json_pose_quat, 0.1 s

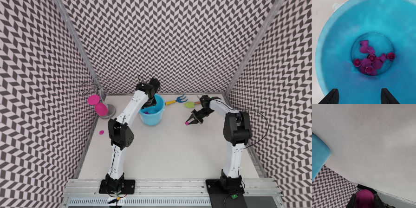R 382 -150 94, -12 68 -73, -68 -59 -44, 22. L 445 144 217, 37 16 -91, 35 -94 -2, 52. Camera -102 65 887, 64 2 -77, 0 -100 -2
{"right": {"position": [0.382, -0.150, 0.094], "rotation": [0.319, -0.872, 0.321, 0.186], "gripper": 0.022}, "left": {"position": [0.445, 0.144, 0.217], "rotation": [0.046, -0.963, -0.172, -0.201], "gripper": 0.052}}

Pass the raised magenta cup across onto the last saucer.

{"right": {"position": [0.370, -0.106, 0.104], "rotation": [0.383, -0.822, 0.314, 0.281], "gripper": 0.016}, "left": {"position": [0.419, 0.116, 0.238], "rotation": [-0.051, -0.939, -0.240, -0.241]}}
